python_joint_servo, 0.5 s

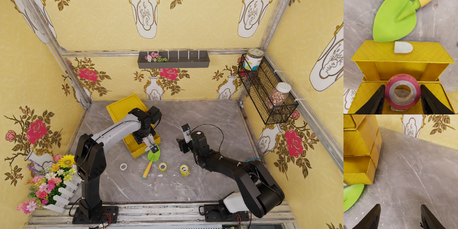R joints 28 81 32 21 -2 -1, 348 -117 116, 76 44 -48, 50 -87 0, 58. L joints -37 115 101 -72 -14 108, 346 97 121, 21 16 -96, -59 81 1, 53. Camera -131 -62 885, 65 0 -76, -1 -100 -2
right.servo_j([0.481, 1.407, 0.551, 0.358, -0.036, -0.014])
right.gripper.move(0.058)
left.servo_j([-0.654, 2.009, 1.766, -1.253, -0.252, 1.880])
left.gripper.move(0.053)

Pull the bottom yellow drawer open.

right.servo_j([0.242, 1.356, 0.558, 0.258, -0.298, -0.176])
left.servo_j([-0.661, 2.004, 1.777, -1.271, -0.259, 1.899])
left.gripper.move(0.049)
